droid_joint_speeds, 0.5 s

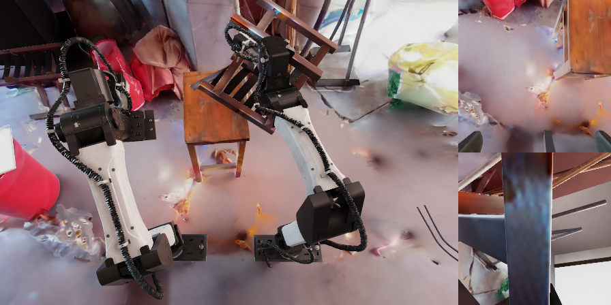R joints 16 86 83 -9 27 -65, 472 -121 326, 97 -18 -18, 10 -37 92, 19. L joints 19 71 97 -84 5 12, 244 250 269, 53 9 -84, 12 -99 -4, 94. Camera -108 -1 821, 45 1 -89, 1 -100 0

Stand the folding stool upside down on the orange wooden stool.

[0.24, 0.07, 0.09, 0.01, 0.03, -0.19, 1.00, 0.03, -0.03, -0.01, 0.00, 0.01, 0.00, 0.00]
